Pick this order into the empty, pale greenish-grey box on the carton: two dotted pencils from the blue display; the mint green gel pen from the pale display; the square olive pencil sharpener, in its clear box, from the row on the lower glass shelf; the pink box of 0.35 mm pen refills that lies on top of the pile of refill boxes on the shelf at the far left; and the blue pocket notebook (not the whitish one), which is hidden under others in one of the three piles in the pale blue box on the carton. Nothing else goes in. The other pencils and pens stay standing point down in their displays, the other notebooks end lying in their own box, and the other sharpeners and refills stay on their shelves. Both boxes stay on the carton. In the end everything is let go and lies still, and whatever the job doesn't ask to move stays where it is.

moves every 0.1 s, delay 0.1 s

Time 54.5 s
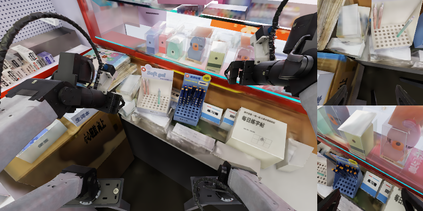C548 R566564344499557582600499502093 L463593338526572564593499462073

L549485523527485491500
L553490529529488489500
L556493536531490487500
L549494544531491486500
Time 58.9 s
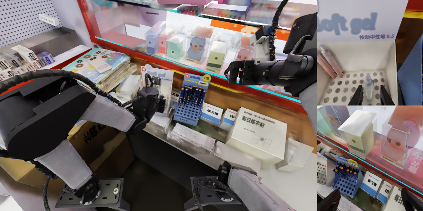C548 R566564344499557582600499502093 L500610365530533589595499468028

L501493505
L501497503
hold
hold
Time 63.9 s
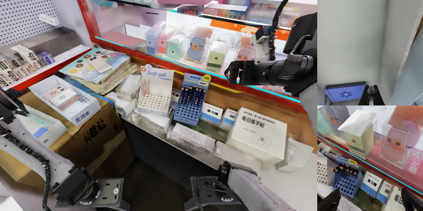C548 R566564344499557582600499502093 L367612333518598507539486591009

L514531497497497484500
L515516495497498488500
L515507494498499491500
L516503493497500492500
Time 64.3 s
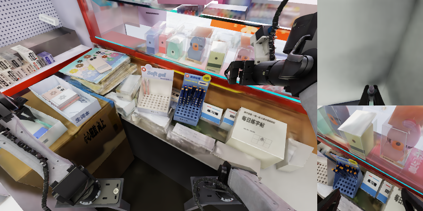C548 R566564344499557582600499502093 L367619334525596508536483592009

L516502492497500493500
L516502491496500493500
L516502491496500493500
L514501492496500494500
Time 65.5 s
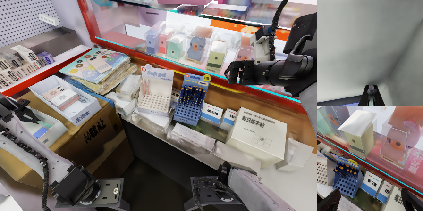C548 R566564344499557582600499502093 L372620331533594505534483592009

L496500502
L496500502
L496500502
L496500502
L497500502
L497500502
L497500502
L497500502
L497500502
L498500501
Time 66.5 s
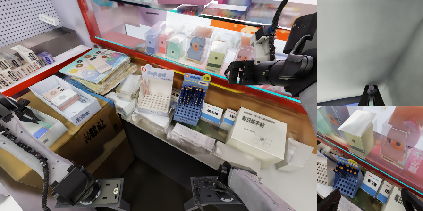C548 R566564344499557582600499502093 L371620332532595506534483592009

hold
hold
hold
L500500500500500500516
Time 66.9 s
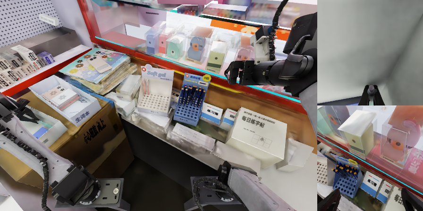C548 R566564344499557582600499502093 L371620332532595506534483592009

L500500500500500500516
L500500499499500500511
L500501498
L500501498
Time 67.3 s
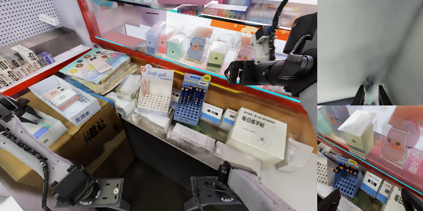C548 R566564344499557582600499502093 L371619332532594507534481592023

L500501498
L500494497499500502500
L500488496499500504500
L499471494500501509500
L499455492501502513500
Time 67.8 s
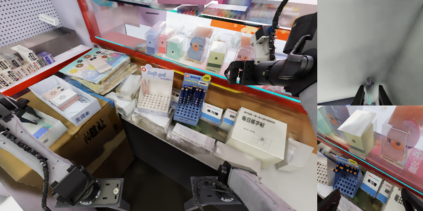C548 R566564344499557582600499502093 L370619331530595505535484592023

L499437492503502517500
L500425492505503520500
L505428493505504520500
L512435494505506518500
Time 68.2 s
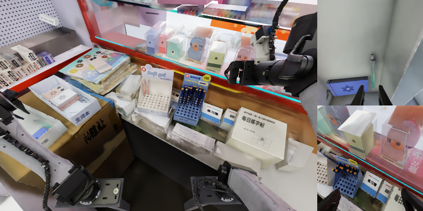C548 R566564344499557582600499502093 L368601329512599509539488591023

L524450500506511516500
L531459506508515515500
L545471513512520515500
L552480520515525516500
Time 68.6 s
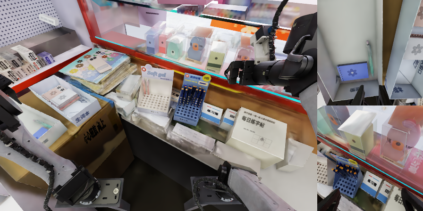C548 R566564344499557582600499502093 L377588329499599513552490585023

L563486529519531517500
L568487537522535519500
L574488540526537519500
L577487541528538518500
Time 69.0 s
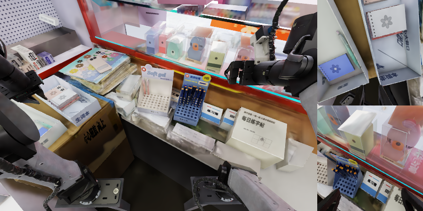C548 R566564344499557582600499502093 L402587335492596528580489559023

L579487538530538515500
L580486537530537513500
L582487533530536509500
L585487531531536507500
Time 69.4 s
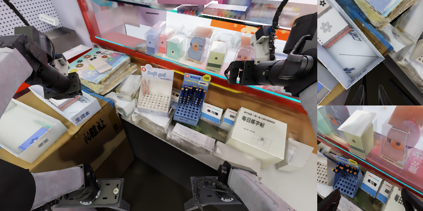C548 R566564344499557582600499502093 L431588342499587550598490518023

L586488526531535503500
L588487522531534500500
L583485519529531497500
L579483516528529495500
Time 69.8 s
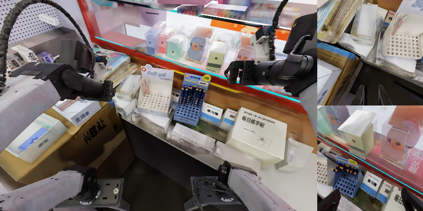C548 R566564344499557582600499502093 L456590345518577561598493481023

L571481514526525493500
L568481511525524491500
L573485513524524489500
L580490515524525487500
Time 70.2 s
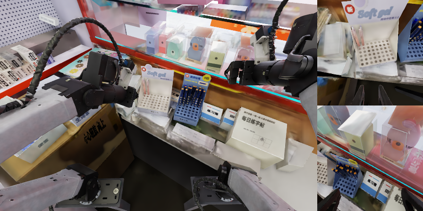C548 R566564344499557582600499502093 L480592346539564566588496452023

L585495520523525485500
L585494524524524482500
L575489527523519480500
L566485526523516479500
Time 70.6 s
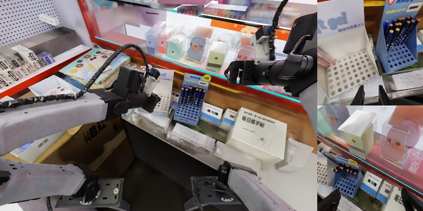C548 R566564344499557582600499502093 L503604352557556560575495434023

L550476521520512480500
L539472516518509482500
L526467508515507485500
L519467503513506487500
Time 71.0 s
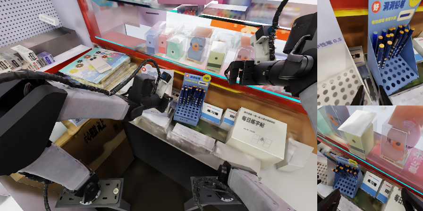C548 R566564344499557582600499502093 L513606358566544561570495428023

L515469500510505489500
L512474498508505491500
L511479497506505493500
L510481496506504493500
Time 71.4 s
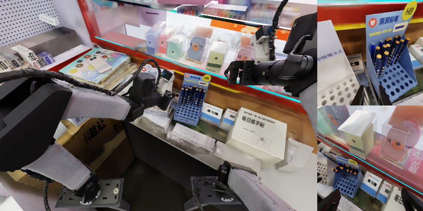C548 R566564344499557582600499502093 L515603359568538562568495427023

L509483497505503494500
L506486498504502496500
L502492499502501498500
L500495499
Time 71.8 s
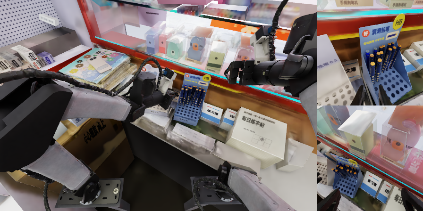C548 R566564344499557582600499502093 L517600358572533561566495425023

L499497500
L499497500
L499498500
L499499500
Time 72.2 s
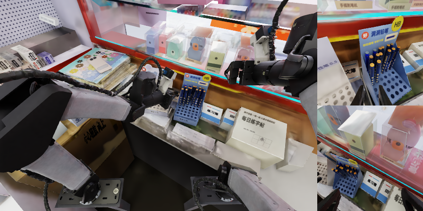C548 R566564344499557582600499502093 L517599358572532561566495425023

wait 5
L503504502
L506507504499500500500
L513511509498500500500
L519515514497500500500
